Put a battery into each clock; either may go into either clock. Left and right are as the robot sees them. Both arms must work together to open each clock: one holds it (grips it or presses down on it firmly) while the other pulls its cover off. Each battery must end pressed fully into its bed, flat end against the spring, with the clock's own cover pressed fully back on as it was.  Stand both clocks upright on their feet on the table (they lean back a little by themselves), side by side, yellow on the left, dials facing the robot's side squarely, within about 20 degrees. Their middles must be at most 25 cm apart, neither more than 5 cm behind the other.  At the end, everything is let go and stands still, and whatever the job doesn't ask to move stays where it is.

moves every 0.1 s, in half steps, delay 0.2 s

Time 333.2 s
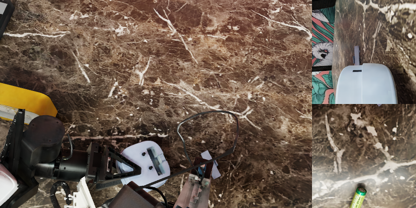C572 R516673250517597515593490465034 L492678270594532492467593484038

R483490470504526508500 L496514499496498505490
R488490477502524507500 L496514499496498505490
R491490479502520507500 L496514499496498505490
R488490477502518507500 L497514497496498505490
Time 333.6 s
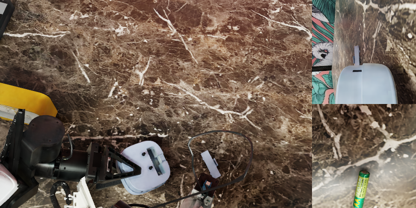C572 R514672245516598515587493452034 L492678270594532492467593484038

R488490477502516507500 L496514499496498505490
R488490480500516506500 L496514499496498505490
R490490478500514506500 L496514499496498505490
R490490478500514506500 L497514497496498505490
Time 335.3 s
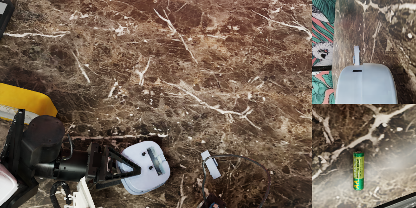C572 R511671240514598515580498440034 L492678270594532492467593484038

R494494500 L496514499496498505490
R494494500 L496514499496498505490
R494494500 L496514499496498505490
R496494502 L495514496496498505490
R496494502 L497514497496498505490
R495494503 L496514499496498505490
R495496503 L496514499496498505490
R495496503 L496514499496498505490
R495496503 L496514499496498505490
R495496503 L496514499496498505490
R495496503 L496514499496498505490
R495496503 L495514496496498505490
R506518518 L497514497496498505490
R515536531 L497514497496498505490
R518544534500500500500 L496514499496498505490
R519554524 L496514499496498505490
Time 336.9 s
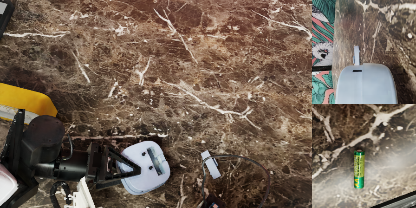C572 R511672241513598515580499440034 L492678270594532492467593484038

R508556512 L496514499496498505490
R505560507 L496514499496498505490
R505550504 L496514499496498505490
R505544504 L496514499496498505490
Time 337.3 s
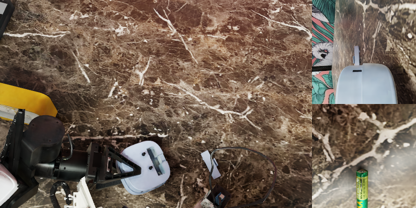C572 R514677244512598515579500439034 L492678270594532492467593484038

R504540501 L497514497496498505490
R507542501 L497514497496498505490
R508542499 L496514499496498505490
R508542499 L496514499496498505490
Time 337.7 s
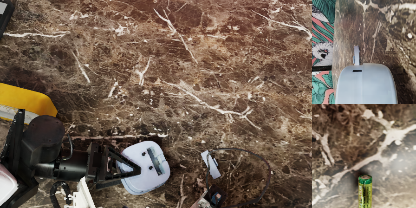C572 R513681244511598516579501439034 L492678270594532492467593484038

R510542498 L496514499496498505490
R510536498 L497514497496498505490
R510530498 L496514499496498505490
R510524498 L496514499496498505490
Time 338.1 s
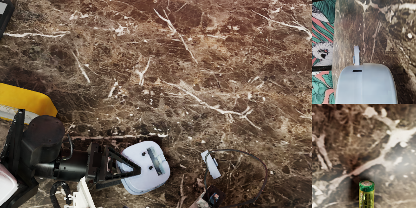C572 R513684245511598516580501439034 L492678270594532492467593484038

R513524498497498495500 L496514499496498505490
R514524496498500493500 L497514497496498505490
R514524496498498493500 L496514499496498505490
R514524496498498493500 L496514499496498505490
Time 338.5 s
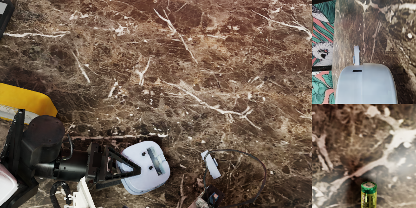C572 R512684245511598516580502439034 L492678270594532492467593484038

R515524497498500493500 L496514499496498505490
R515524497498500493500 L497514497496498505490
R515524497498500493500 L497514497496498505490
R517522496496500492500 L496514499496498505490
R517522496496500492500 L496514499496498505490
R517522496496500492500 L496514499496498505490
R517522496498500493500 L496514499496498505490
R515522497498500493500 L496514499496498505490
R515520497497500495500 L496514499496498505490
R510516501 L497514497496498505490
R508514499 L497514497496498505490
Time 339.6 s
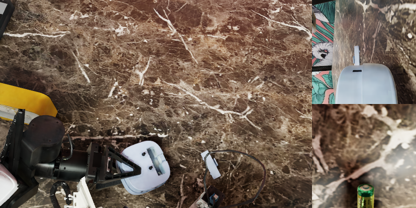C572 R513685244512598516580500439034 L492678270594532492467593484038

R510514498 L496514499496498505490
R508514499 L496514499496498505490
R508514499 L496514499496498505490
R508514499 L496514499496498505490
R508514499 L496514499496498505490
R508514499 L497514497496498505490
R508512496 L497514497496498505490
R505508497 L496514499496498505490
L496514499496498505490
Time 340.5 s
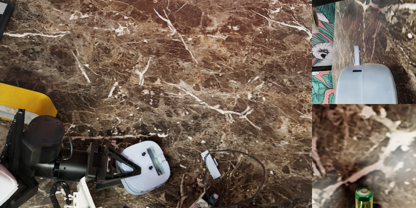C572 R514687244513598515580498440034 L492678270594532492467593484038

L496514499496498505490
R500500500501498498473 L496514499496498505490
R500500500501498498473 L496514499496498505490
R503500500501500498488 L497514497496498505490
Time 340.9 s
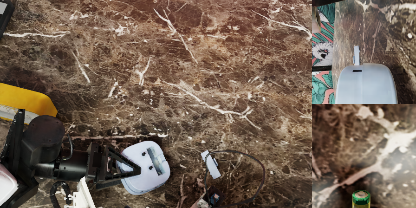C572 R514687244513598515580498440020 L492678270594532492467593484038

R502500501 L497514497496498505490
L496514499496498505490
L496514499496498505490
L496514499496498505490
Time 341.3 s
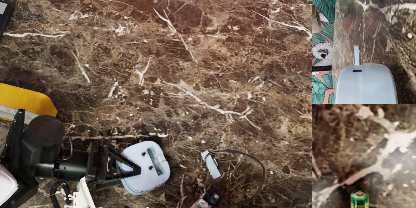C572 R514687244513598515580498440013 L492678270594532492467593484038

L496514499496498505490
L496514499496498505490
L496514499496498505490
L497514497496498505490
L497514497496498505490
L496514499496498505490
L496514499496498505490
R502470501496490502490 L496514499496498505490
R502440501492480506490 L497514497496498505490
R497420503487466512490 L496514499496498505490
R488408505485458521490 L496514499496498505490
R482416511482450524490 L496514499496498505490
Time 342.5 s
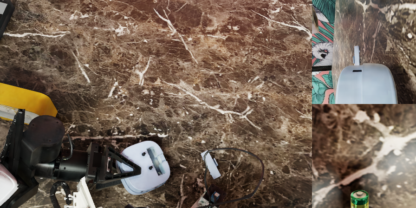C572 R515683245513598513583496444013 L492678270594532492467593484038

R483428514482444524490 L496514499496498505490
R479438524484442525490 L496514499496498505490
R476442532487440531490 L496514499496498505490
R469444539493438533490 L497514497496498505490
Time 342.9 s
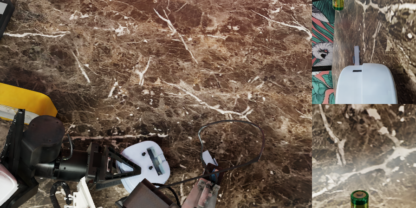C572 R514673250503600507592500462013 L492678270594532492467593484038

R467450542496438536490 L497514497496498505490
R462456544500436534490 L497514497496498505490
R461462546503438534490 L496514499496498505490
R460466547507438535490 L496514499496498505490
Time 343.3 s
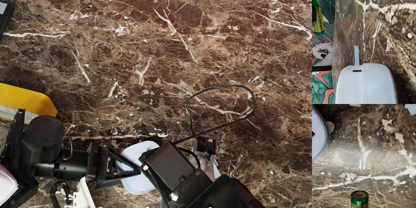C572 R513667258489599503598511485013 L492678270594532492467593484038

R459464549510440537490 L496514499496498505490
R462468539511454533490 L496514499496498505490
R460468537513458532490 L496514499496498505490
R460468534514462530490 L496514499496498505490
